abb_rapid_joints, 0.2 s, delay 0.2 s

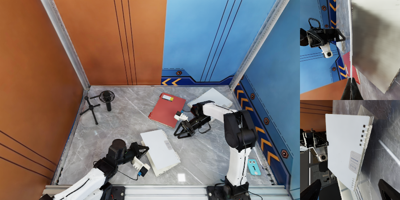R joints 14 119 80 -73 -63 -28, 271 -78 109, -40 81 -43, 25 -36 -90, 94. L joints -31 48 9 13 28 102, 192 97 116, 44 -81 -38, -19 33 -92, 2. Camera -111 77 890, 63 0 -77, 0 -100 0
T_ROB_R: MoveAbsJ [14.5,119.4,80.4,-73.4,-62.5,-28.5], vmax, fine, tool0;
T_ROB_R: g_MoveTo 93.6;
T_ROB_L: MoveAbsJ [-30.9,47.5,9.0,13.1,28.4,102.2], vmax, fine, tool0;
T_ROB_L: g_MoveTo 1.6;

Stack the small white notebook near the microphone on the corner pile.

T_ROB_R: MoveAbsJ [14.5,119.9,80.2,-75.1,-63.9,-28.4], vmax, fine, tool0;
T_ROB_R: g_MoveTo 93.9;
T_ROB_L: MoveAbsJ [-31.5,47.1,9.2,14.0,29.1,102.2], vmax, fine, tool0;
T_ROB_L: g_MoveTo 0.0;
